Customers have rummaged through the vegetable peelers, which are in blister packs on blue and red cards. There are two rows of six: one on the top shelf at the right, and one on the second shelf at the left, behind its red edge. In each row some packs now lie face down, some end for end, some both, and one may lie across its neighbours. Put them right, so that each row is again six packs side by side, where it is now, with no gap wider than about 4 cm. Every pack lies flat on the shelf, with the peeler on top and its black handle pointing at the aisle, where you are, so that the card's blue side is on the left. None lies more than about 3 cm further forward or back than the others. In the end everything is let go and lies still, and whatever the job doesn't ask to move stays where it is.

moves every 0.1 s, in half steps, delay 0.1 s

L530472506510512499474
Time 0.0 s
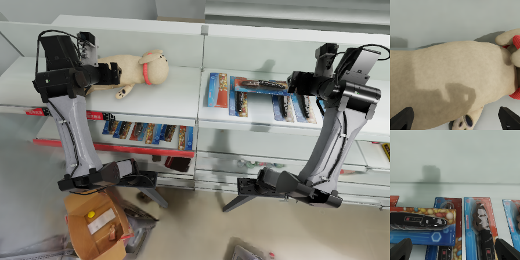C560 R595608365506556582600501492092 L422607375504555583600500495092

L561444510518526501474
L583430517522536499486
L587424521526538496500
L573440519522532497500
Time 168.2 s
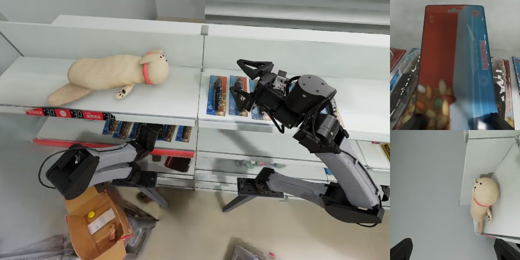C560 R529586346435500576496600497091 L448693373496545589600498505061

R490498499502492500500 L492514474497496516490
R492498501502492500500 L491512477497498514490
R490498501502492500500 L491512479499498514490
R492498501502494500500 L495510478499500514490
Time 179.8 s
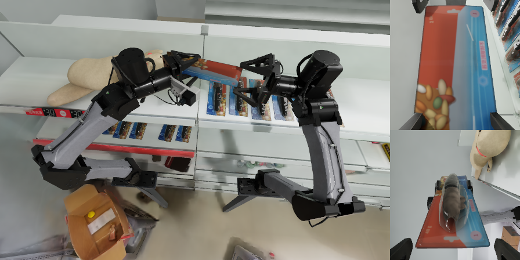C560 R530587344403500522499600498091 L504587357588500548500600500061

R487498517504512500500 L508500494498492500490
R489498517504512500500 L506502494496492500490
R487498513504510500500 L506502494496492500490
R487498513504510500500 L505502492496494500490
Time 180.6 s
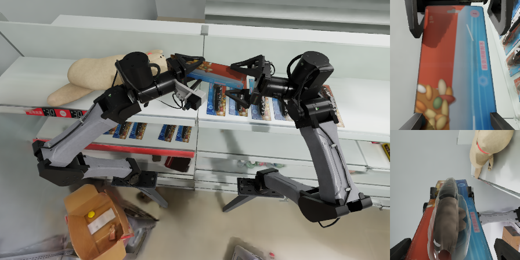C560 R524587343403500523500600497091 L506586354587500550500600500061

R503496514506508502500 L500506500
R503496514506508500460 L500506500
R503496514506508500460 L500506500
R503496514506508502460 L500506500
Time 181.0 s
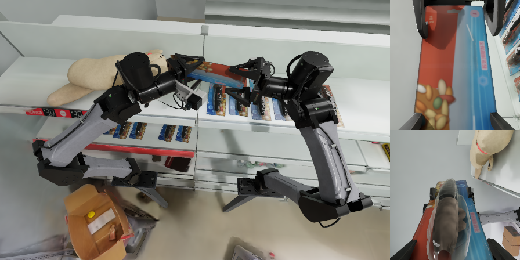C560 R524587343403500524499600497061 L506587354586501551499600499061

R503500514504506500460
R503500512504506500460
R503500512504506500460
R503500512504506500490
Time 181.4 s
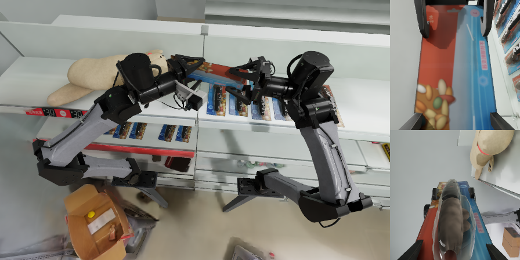C560 R524587343403500524499600497061 L506587354586501551499600499061

R503500512504506500490
R503500512504506500490
R503500510
R501500508
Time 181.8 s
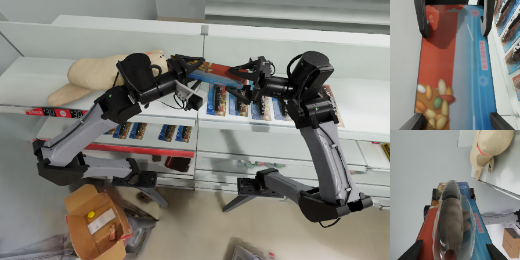C560 R524587343403500524499600497061 L506587354585501552499600499061

R500500506
R500500506
R502500504 L502500496
L502500496
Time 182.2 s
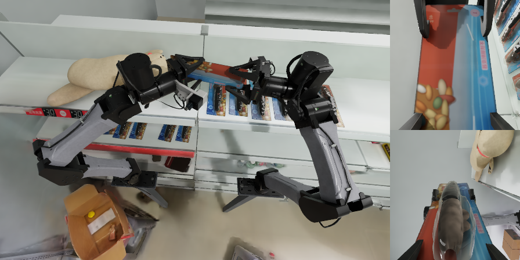C560 R524587344403500525499600498061 L506587354585501553499600499061

hold
hold
L500500496498502498522
L500500496498502498522
L500500496498502498520
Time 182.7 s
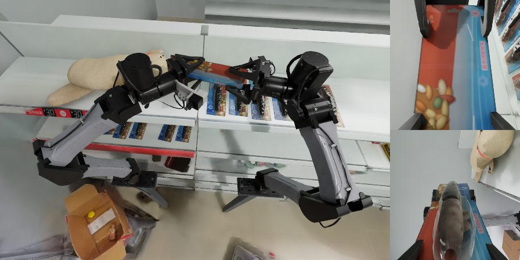C560 R524587345404500527499600500061 L506587354585501553501600497072

R495502488496492500490 L500500496506502504500
R493504482492488501490 L500500498508502505500
R495502482492488501490 L500500498508502505500
R495502484492490501490 L471502488510508505511
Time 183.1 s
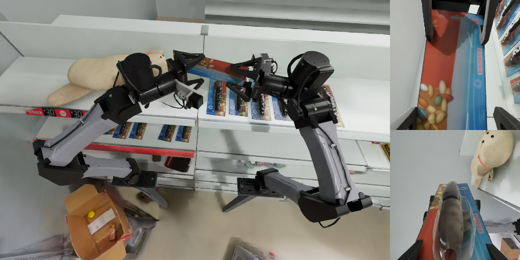C560 R525586346405499531500600503061 L507587354585501552502600495082

R495502484492490501490 L447502479508514505511
R495502488492492501490 L432504474506516504506
R497502490492494501490 L451508479502514506500
R498504494494496500490 L471528480497516510500
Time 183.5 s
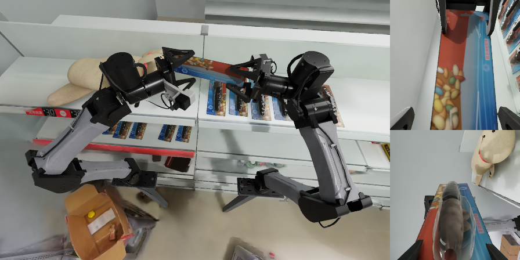C560 R524586345404499528499600502061 L498582351588494548506600501091

L483544489493514514500
L480548493491512517500
L477542491493510514500
L479536489493510512500
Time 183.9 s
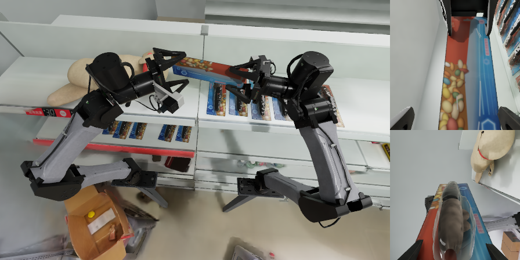C560 R524587344403499526499600500061 L493582348591494541505600503091

L484536493493508510500
L486540497491506513500
L486540501491506513500
L486538501491504513500
